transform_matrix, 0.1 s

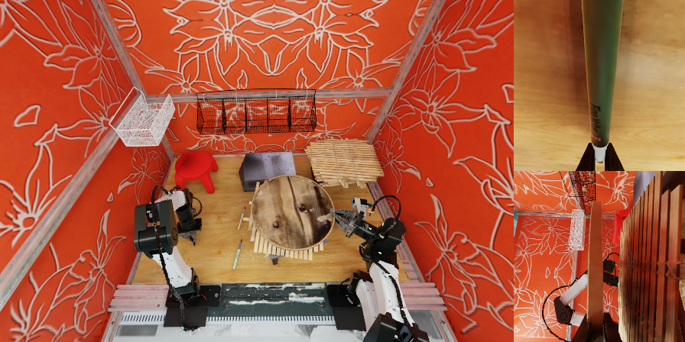R 223 -219 232, 59 80 1, 5 -2 -100, 9. L 219 343 24, -29 -6 -96, 18 -98 0, 9. Camera -159 35 909, 66 2 -75, 0 -100 -3
right matrix: 0.803 0.047 0.595 0.223 -0.594 -0.021 0.804 -0.219 0.051 -0.999 0.011 0.232; gripper: 0.009
left matrix: 0.940 0.179 -0.289 0.219 0.170 -0.984 -0.057 0.343 -0.295 0.005 -0.956 0.024; gripper: 0.009

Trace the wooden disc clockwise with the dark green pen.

right matrix: 0.777 0.002 0.630 0.223 -0.630 -0.005 0.777 -0.219 0.005 -1.000 -0.002 0.231; gripper: 0.000
left matrix: 0.948 0.179 -0.264 0.224 0.170 -0.984 -0.057 0.343 -0.270 0.009 -0.963 0.017; gripper: 0.000
